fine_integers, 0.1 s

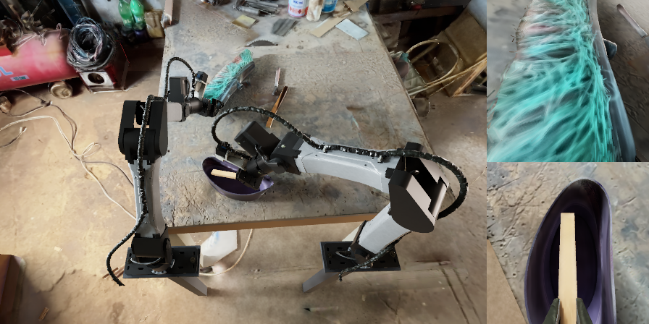R 210 52 113, 19 46 -87, 92 -40 -1, 15. L 570 151 23, 61 -57 -55, -55 -81 22, 82. Camera -160 45 839, 50 0 -87, -3 -100 -1
21038,5216,11313,-23307,-15204,-6190,1501,56989,15140,2343,23514,-5720,11414,8171

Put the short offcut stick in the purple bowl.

21445,5876,6649,-23347,-15112,-6293,0,56986,15141,2340,23520,-5737,11405,7764
